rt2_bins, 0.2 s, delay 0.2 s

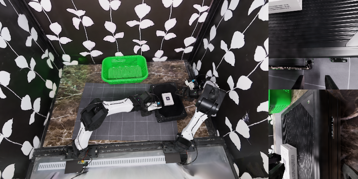R 342 -378 70, 32 72 -61, 1 -65 -76, 92. L 243 -151 48, 13 -53 -84, -99 -6 -12, 34. Camera -167 -14 979, 54 -3 -84, -6 -100 0

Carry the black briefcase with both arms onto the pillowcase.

0 128 130 129 128 128 128 0 129 125 124 128 127 129 163
